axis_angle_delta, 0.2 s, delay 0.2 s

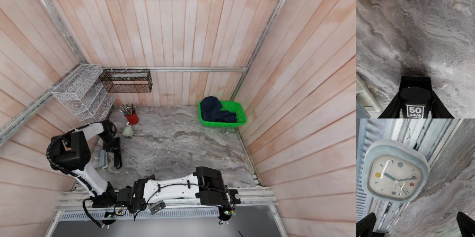R 23 54 92, 13 -5 -99, 89 44 10, 106. L 288 370 27, -15 -6 -99, 37 -93 0, 36. Camera -46 -59 799, 62 -1 -78, -2 -100 0

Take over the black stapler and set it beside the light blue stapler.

right position: -2.9 0.6 -0.3; rotation: 0.47 0.30 -0.83 21.1; gripper: 10.8
left position: -0.7 0.1 -1.0; rotation: -0.54 0.84 0.00 1.8; gripper: 0.0
